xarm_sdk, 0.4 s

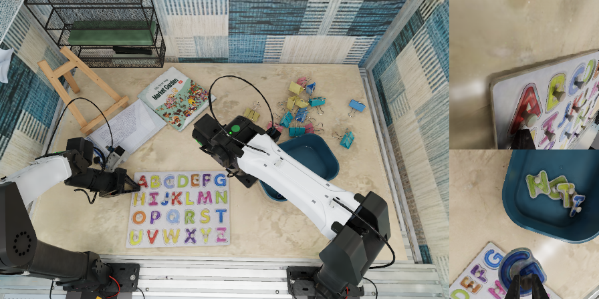R 268 -93 146, 17 -23 -96, -72 -69 4, 9. L 247 244 18, 2 -64 -76, 7 -76 64, 0. Camera 47 -41 791, 40 2 -92, 2 -100 -1
right.set_servo_cartesian([268.0, -92.5, 146.3, 177.7, -16.4, -45.5])
right.set_gripper_position(84)
left.set_servo_cartesian([247.3, 243.6, 18.1, 139.9, 1.3, 3.8])
left.set_gripper_position(0)

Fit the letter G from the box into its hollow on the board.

right.set_servo_cartesian([271.9, -33.9, 117.7, 174.2, -17.9, -30.9])
right.set_gripper_position(17)
left.set_servo_cartesian([242.7, 251.4, 5.6, 143.6, 2.4, 3.9])
